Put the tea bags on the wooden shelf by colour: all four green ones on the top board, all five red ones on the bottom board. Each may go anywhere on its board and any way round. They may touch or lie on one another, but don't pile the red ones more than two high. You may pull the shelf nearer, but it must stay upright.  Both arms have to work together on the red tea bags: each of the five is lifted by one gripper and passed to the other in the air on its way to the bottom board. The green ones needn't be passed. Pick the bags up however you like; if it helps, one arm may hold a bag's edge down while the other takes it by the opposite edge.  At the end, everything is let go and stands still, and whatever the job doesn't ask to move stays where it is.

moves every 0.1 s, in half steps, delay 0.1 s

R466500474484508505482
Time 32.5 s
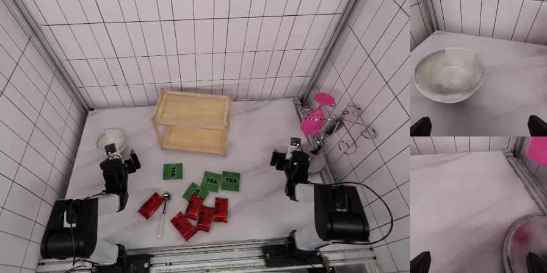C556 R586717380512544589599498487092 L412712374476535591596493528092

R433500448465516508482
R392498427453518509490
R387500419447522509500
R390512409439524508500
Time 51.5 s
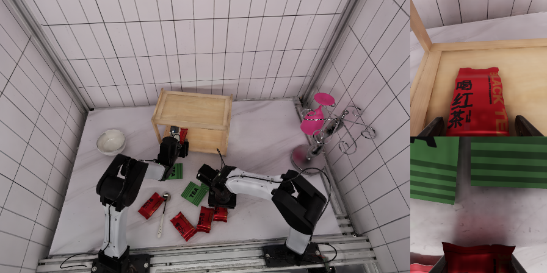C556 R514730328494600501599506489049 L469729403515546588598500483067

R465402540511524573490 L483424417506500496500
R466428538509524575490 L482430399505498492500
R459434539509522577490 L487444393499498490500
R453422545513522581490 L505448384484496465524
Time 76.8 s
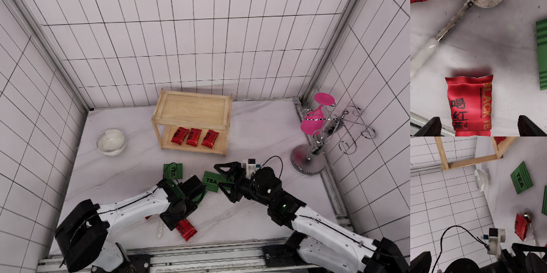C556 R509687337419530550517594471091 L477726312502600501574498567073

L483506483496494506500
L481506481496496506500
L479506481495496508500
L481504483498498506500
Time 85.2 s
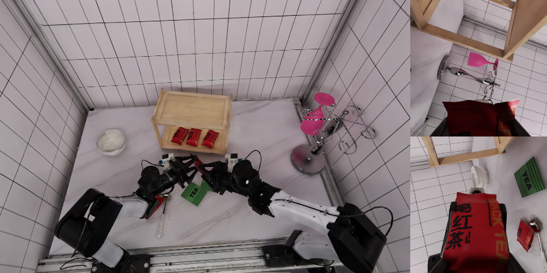C556 R495691344418532547520594472048 L493695356581505558485406530050

R497494510502504502489
R497494508502504502490
R497494508
R499494508
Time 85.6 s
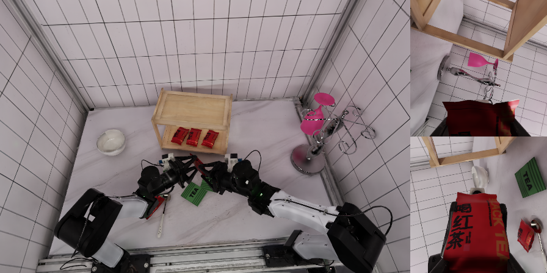C556 R495691344418531547519594472047 L493695356581506559485406529050

R500494506
R500494506
R502494506
R502494506
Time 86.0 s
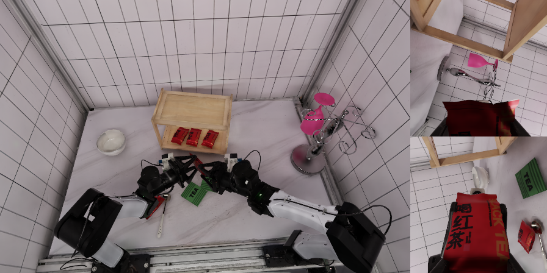C556 R495691344418531548519594472047 L493695356581506559485406529050

R502496504
R502494504
R502496504
R502496504
R502496502
R500496502
R500496500
R500496500
R500496500
R500496502
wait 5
R500496500 L500492498502500500524
R500494500 L500484496504500498524
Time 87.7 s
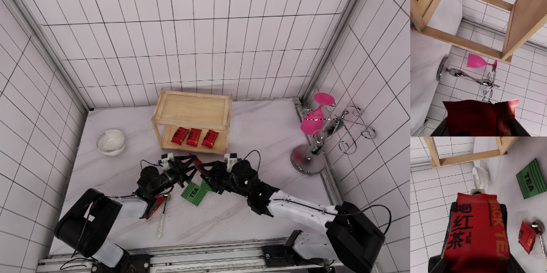C556 R495691345418531549519594472047 L492694356580505559484406529055

R500498498 L481492479502504502518
R499510492498494496490 L464510460498506506500
R504526506514498471490 L446534442500518526500
R506538524529504448490 L436550440503528544500
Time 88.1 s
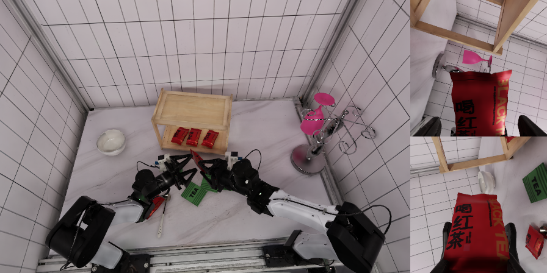C556 R495688347420528553516595474047 L487691351581502558484405525073

R510556537541510424490 L439562444508540563500
R516582539542512408490 L450578439509548573500
R516598531540512400490 L456596437505554580500
R520600531543514397490 L456596435503558582500
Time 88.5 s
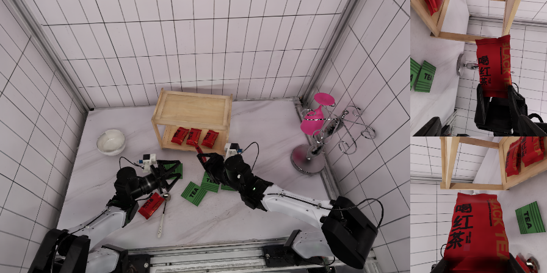C556 R495691356436536568542590492047 L476694346584521550516402513073

R522596531543514397490 L450590433503558582500
R522590533543514399490 L445586426505558582500
R522588531540514400490 L439580422505558582500
R520586531540512402490 L437576424505558582500
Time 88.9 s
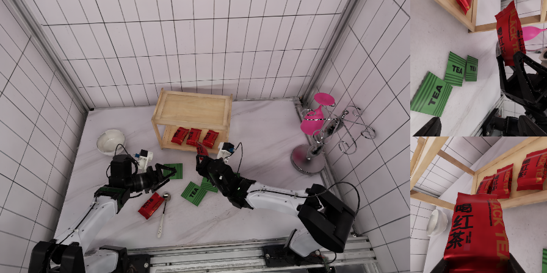C556 R497702363462542582577564502047 L468701342579549536554416497073

R518582529540512402490 L435576426503556582500
R518580529538510404490 L430572427505552582500
R516566529538510410490 L426568427505552582500
R514554527538510414490 L424566427505550582500
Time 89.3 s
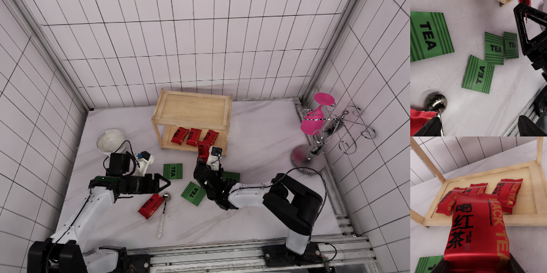C556 R499715370487536592597526504047 L458710336562574526579443476073

R509532515526504438490 L424554433507550581500
R504514500515500459490 L424544441511548581500
R501502492506496476490 L427546443509548579500
R497508488499494482490 L429554443505544576500
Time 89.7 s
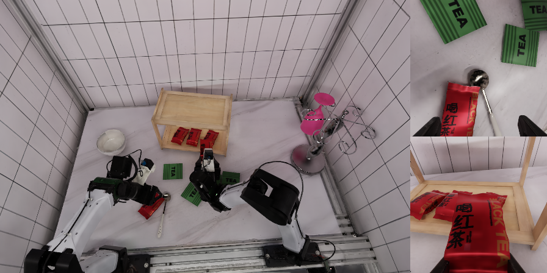C556 R501716373499525597600506500047 L449715331536590527586480454073

R495518486495492484490 L446570442494534558500
R495524484493490484490 L459580447485524541500
R495524486493492486490 L474560460484514525500
R499522488493494490490 L486534475487510515500
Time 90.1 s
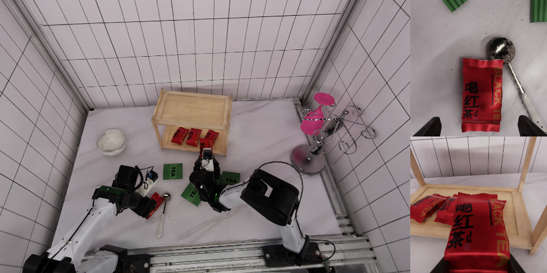C556 R500715373498524597600502501047 L443725325518596523582499443073

R503522490493496492490 L493514486491508509500
R503520492494496494490 L495510484490506505500
R502516494496496496490 L495512478488506505500
R500510496 L496512476486506505500
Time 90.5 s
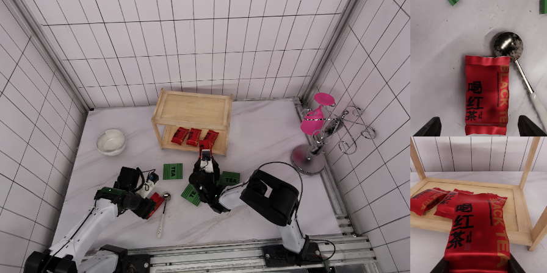C556 R500718372497526596600499503047 L443726326516595525582501442073

R500504500 L496512476486506505500
L495508480488504503500
L497502486494502502500
L498498494
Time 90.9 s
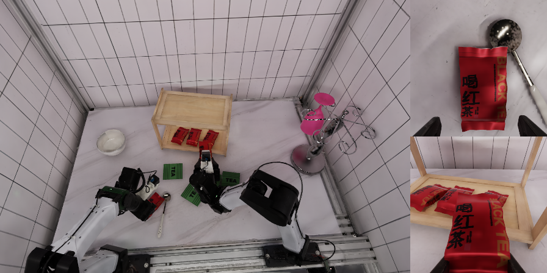C556 R500718371496527596600498504047 L442727323515597519580500440073

hold
L502496502
L502496504
L502496504
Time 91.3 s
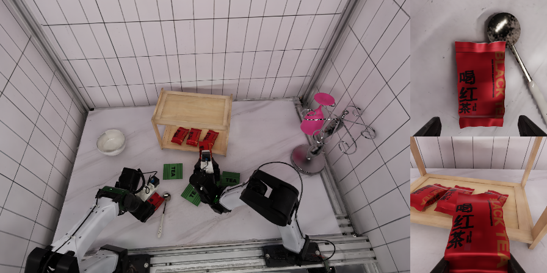C556 R500718371496527596600498504047 L442727322515597518580499440073

L502496504
L502496504
L502498504
hold
hold
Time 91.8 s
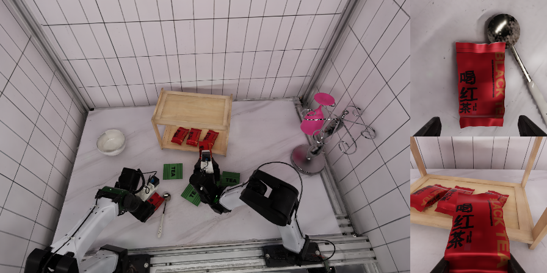C556 R500718371496526596600499504047 L442727322515597519580499440073

hold
R500508528 L505514510
R499514554 L511528517504498498500
R493518584500502500490 L511542513
R488508601 L506554504
R479498603504500506490 L500550498
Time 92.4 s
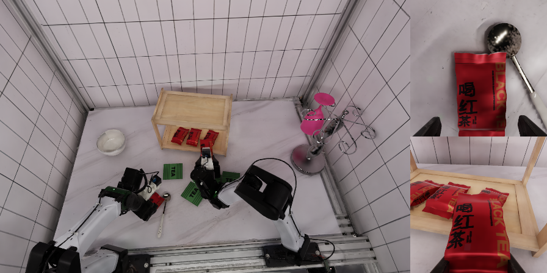C556 R501724381499528596600496502047 L444731324516597520580500440073

R478498595504498506490 L498544498498498502500
R481496577502496504490 L498532498
R484494561 L498528496
R487488549 L496524494
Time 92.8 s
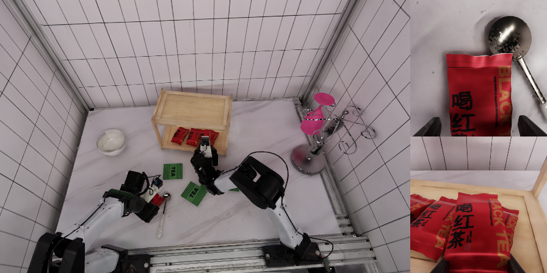C556 R500725394500527596600498501047 L444735324515597521580500440073

R487488547 L495522492
R489490547 L495520490496498502462
R493494548 L495520490496498502462
R494498534498498498522 L495518490494498502480
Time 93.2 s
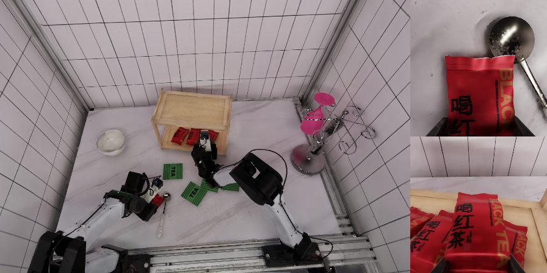C556 R498724401498526596600499502047 L444736325516596521580500440050

R495498522498498498522 L495518488494498502486
R493498510498498498515 L495518488494498502486
R494496508 L495518488494498502486
R494496508 L495516488494498502490
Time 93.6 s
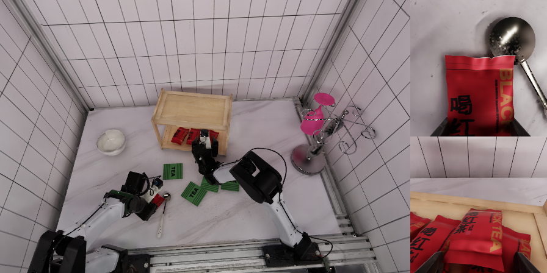C556 R499724403498527596600499502068 L444736325516596521580500440050

R494494508 L495516488
R495496508 L495516488
R498498504 L495516488
R503476486502500502500 L496476494498500502490
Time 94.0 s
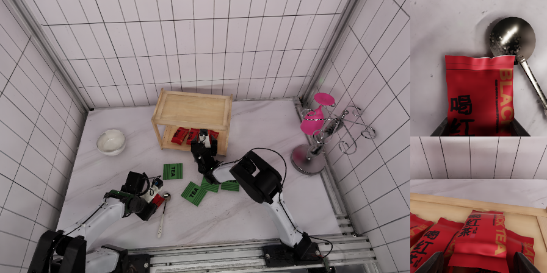C556 R497723403498527596600499503068 L444736325516596521580500440050

R506454468504502504500 L498436500502502500490
R506446432504504504500 L521410515524516498490
R508434406506504506500 L544396535549532493490
R497430388505502510500 L562412540565546492490
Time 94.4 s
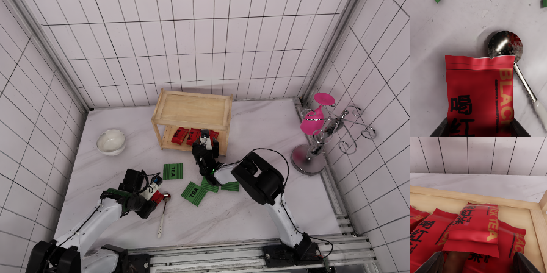C556 R499723397499529596600496503068 L447726327519593531576506436050

R497438384503502514500 L567428548571552490490
R507444388490500531524 L571442555573554491490
R517448391477498551524 L577444557575556491490
R522438399463494570512 L584432561579558487490
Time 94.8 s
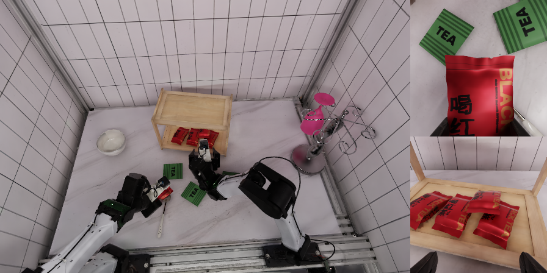C556 R498716379492533594600505506091 L456719332532580551559525423050

R518434403455490583500 L588418564585560485490
R516440403448486589500 L590406562591560482490
R514450401444484589500 L592400560593562482490
R516460399442482587500 L593396554595562482490
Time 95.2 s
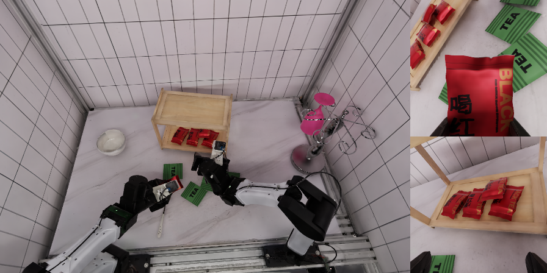C556 R501703365470543585588547508091 L467714340552558563540549423050

R518460401440480586500 L593388552597562480490
R516456399440480586500 L589380550602562478490
R514450399442478588500 L587372546604562479490
R512448399442478588500 L582378539602560478490
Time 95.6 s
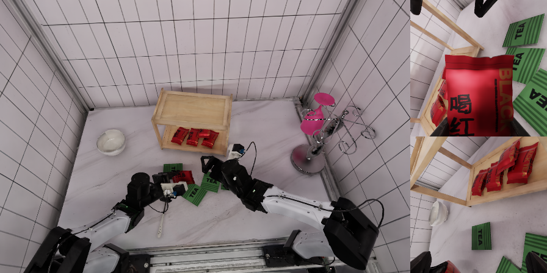C556 R505694353444545570560580497091 L480709347573532560523571434050

R514448399444478587500 L578376537602560478490
R514460413449480575500 L570392537591554480490
R515470425456484563500 L560418530577548485490
R507484450469488542500 L537438512557534490490
